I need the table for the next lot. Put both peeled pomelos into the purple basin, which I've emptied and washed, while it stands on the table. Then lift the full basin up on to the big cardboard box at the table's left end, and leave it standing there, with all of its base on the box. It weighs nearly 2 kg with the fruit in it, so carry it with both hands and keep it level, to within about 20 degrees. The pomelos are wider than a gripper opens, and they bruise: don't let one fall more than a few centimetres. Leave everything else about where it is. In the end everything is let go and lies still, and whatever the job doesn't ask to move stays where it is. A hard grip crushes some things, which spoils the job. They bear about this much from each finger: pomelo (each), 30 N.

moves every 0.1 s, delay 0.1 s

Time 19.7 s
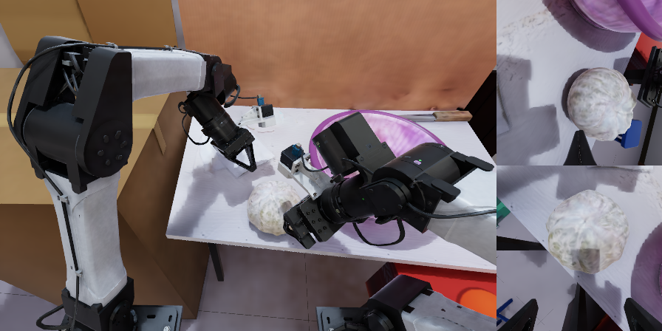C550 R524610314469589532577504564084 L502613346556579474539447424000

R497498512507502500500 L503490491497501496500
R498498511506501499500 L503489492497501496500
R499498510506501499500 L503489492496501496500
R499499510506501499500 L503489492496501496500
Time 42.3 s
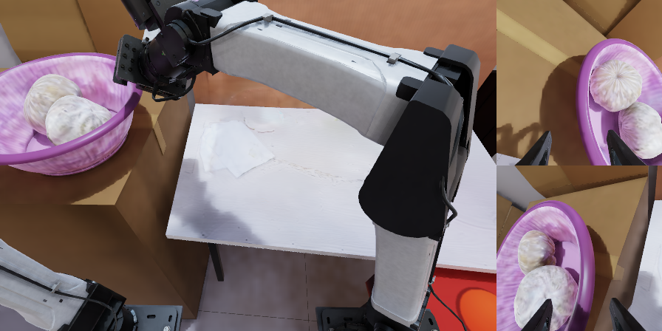C550 R449567358439560553578555528056 L370563329507561579582452530056

hold
hold
hold
hold
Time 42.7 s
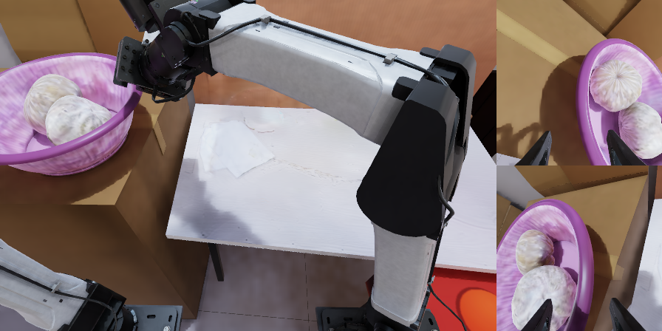C550 R448568358440560552579555528056 L370563329507561579582452530056

hold
hold
hold
hold
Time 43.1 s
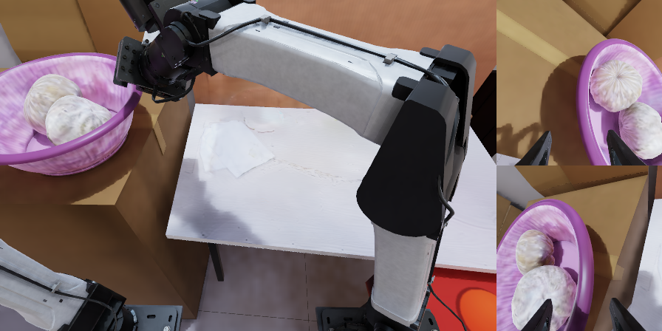C550 R448568358440560552579555528056 L370563329507561579582452530056

done
